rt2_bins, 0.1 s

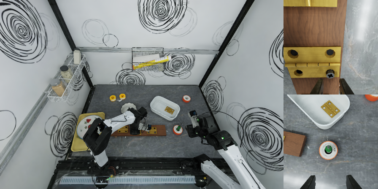R 199 -249 195, 59 13 -80, 22 -97 0, 45. L 221 105 59, -1 1 -100, -100 -2 1, 24. Camera -122 74 900, 64 -2 -77, 0 -100 2

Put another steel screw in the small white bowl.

0 128 128 128 128 128 128 127 128 128 125 128 128 128 186
